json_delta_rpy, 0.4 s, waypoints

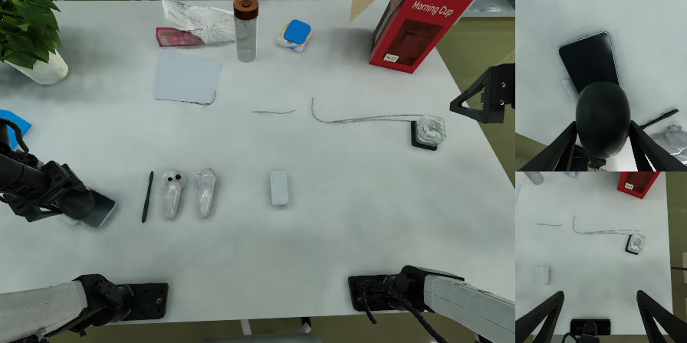R 278 -351 317, 51 -1 -86, 1 -100 2, 94. L 221 436 76, -1 -1 -100, 73 -68 0, 66. Camera 67 10 559, 40 -3 -91, -3 -100 1

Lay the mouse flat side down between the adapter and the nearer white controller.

{"right": {"position": {"x": -0.1, "y": 0.2, "z": 0.2}}, "left": {"position": {"x": 11.3, "y": -147.0, "z": 18.9}, "rotation": {"roll": -0.8, "pitch": -0.5, "yaw": -17.0}, "grip": 0.55}}
